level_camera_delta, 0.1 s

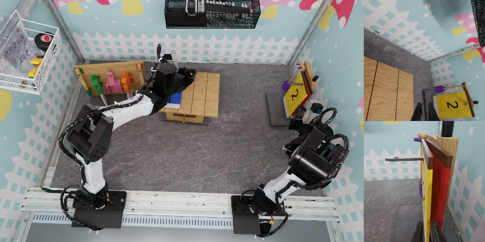R 485 768 484, 13 10 99, 99 -1 -12, 11. L 47 687 605, 63 26 73, 50 -85 -14, 8. Camera 922, 0 87 48, 100 0 0

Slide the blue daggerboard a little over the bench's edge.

R498503497498500501499 L472526524500496533499
